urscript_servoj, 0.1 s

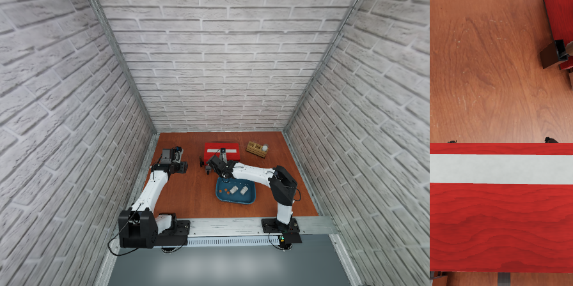R joints 55 110 80 -31 38 47, 344 11 118, 71 -3 -70, -4 -100 0, 36. L joints -2 69 50 -36 9 5, 314 262 150, 56 -18 -81, -19 -98 8, 56. Camera -124 69 906, 63 -1 -77, -2 -100 0
servoj([0.9652, 1.9171, 1.3986, -0.5395, 0.6580, 0.8213]) # right
rq_move(157) # right
servoj([-0.0368, 1.2041, 0.8794, -0.6296, 0.1529, 0.0839]) # left
rq_move(103) # left

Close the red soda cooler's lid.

servoj([0.9656, 1.9125, 1.3984, -0.5508, 0.6521, 0.8248]) # right
rq_move(76) # right
rq_move(102) # left
